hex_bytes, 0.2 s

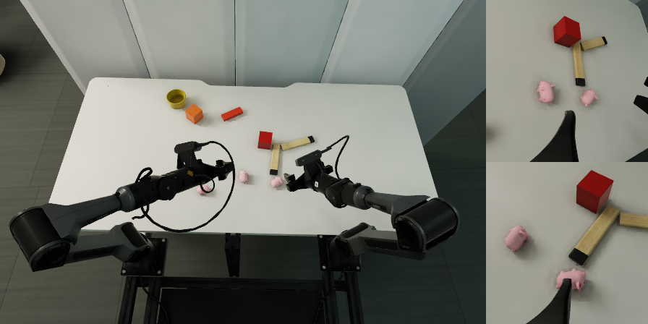R 198 885 432, -34 71 62, 89 3 45, 80. L -56 789 397, 59 61 53, 78 -60 -18, 79. Camera 1021, 2 88 47, 100 -2 0

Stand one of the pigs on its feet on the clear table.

7977B386F82E7E17BA34E71D7779108E27B677F37E
